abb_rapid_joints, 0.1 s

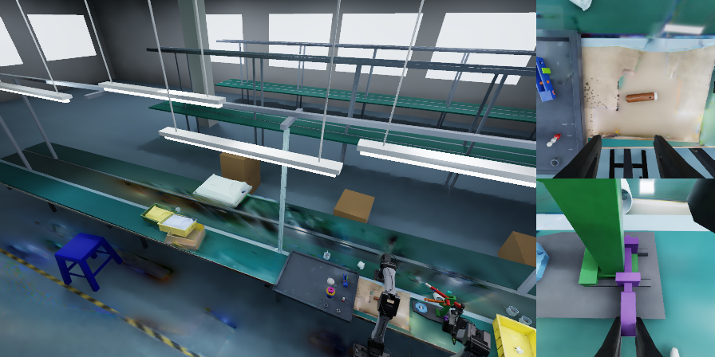R joints -20 89 24 22 -11 -11, 340 -281 32, 74 -6 -67, -8 -100 0, 14. L joints -3 106 108 -75 2 2, 406 176 216, 28 -4 -96, -9 -100 2, 53. Camera -861 589 1754, 80 25 -54, 30 -95 0
T_ROB_R: MoveAbsJ [-19.9,89.1,24.3,22.0,-10.7,-11.0], vmax, fine, tool0;
T_ROB_R: g_MoveTo 13.7;
T_ROB_L: MoveAbsJ [-2.8,106.0,107.7,-74.7,2.5,2.1], vmax, fine, tool0;
T_ROB_L: g_MoveTo 53.2;

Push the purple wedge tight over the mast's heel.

T_ROB_R: MoveAbsJ [-19.9,89.1,24.3,22.0,-10.7,-10.9], vmax, fine, tool0;
T_ROB_R: g_MoveTo 46.2;
T_ROB_L: g_MoveTo 53.5;
